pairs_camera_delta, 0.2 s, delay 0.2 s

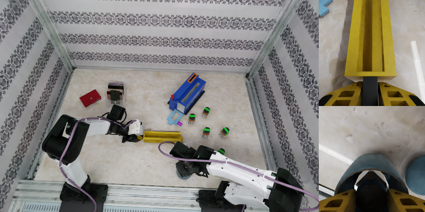R 116 274 867, -9 39 92, 89 -37 25, 30. L -93 155 994, 75 37 55, -4 86 -51, 12. Camera 954, 1 -53 -85

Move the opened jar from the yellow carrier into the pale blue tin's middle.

R: position x=+0 y=-1 z=-1 rotation rx=-0.5 ry=+0.0 rz=+0.0 grip=+15 | L: position x=-1 y=+2 z=+0 rotation rx=-1.5 ry=-1.0 rz=+0.0 grip=-12
